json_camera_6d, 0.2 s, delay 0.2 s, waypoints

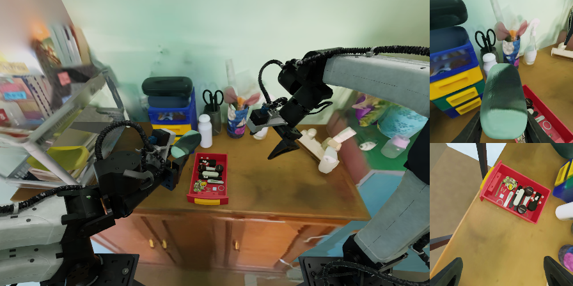R 133 1 526, -54 68 51, -40 -73 55, 89. L -100 30 512, 46 -46 76, 87 40 -29, 46. Camera 564, -1 -70 -72
{"right": {"position": [0.133, 0.001, 0.526], "rotation": [-0.743, -0.092, -0.663, -0.401, -0.732, 0.551], "gripper": 0.089}, "left": {"position": [-0.100, 0.030, 0.512], "rotation": [0.172, -0.789, -0.590, 0.869, 0.403, -0.286], "gripper": 0.046}}

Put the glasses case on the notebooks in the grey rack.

{"right": {"position": [0.137, 0.008, 0.526], "rotation": [-0.759, -0.106, -0.642, -0.387, -0.720, 0.576], "gripper": 0.090}, "left": {"position": [-0.191, 0.037, 0.540], "rotation": [0.123, -0.866, -0.485, 0.990, 0.142, -0.001], "gripper": 0.001}}
